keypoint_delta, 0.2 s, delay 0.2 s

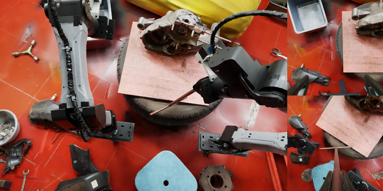R 169 534 235, -36 86 37, 89 19 42, 18. L -155 532 444, 7 87 49, 99 0 -14, 93. Camera 1066, 0 93 36, 100 0 0

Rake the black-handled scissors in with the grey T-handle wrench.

R528488532549492557529478541 L500500500
